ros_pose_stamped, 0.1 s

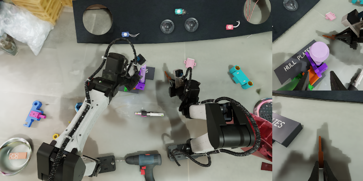R 368 -224 34, 83 18 -53, 19 -98 -5, 8. L 366 -32 190, 37 -63 -68, -86 -52 1, 37. Camera 87 17 829, 30 -5 -95, -15 -99 0
right_pose: {position: {x: 0.3677, y: -0.2241, z: 0.0343}, orientation: {x: -0.873, y: -0.070, z: -0.479, w: 0.066}}
right_gripper: {position: 0.0083}
left_pose: {position: {x: 0.3662, y: -0.0322, z: 0.1902}, orientation: {x: 0.800, y: -0.449, z: 0.345, w: 0.198}}
left_gripper: {position: 0.0370}

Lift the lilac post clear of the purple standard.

right_pose: {position: {x: 0.3713, y: -0.2294, z: 0.0387}, orientation: {x: -0.866, y: -0.056, z: -0.495, w: 0.047}}
right_gripper: {position: 0.0000}
left_gripper: {position: 0.0377}
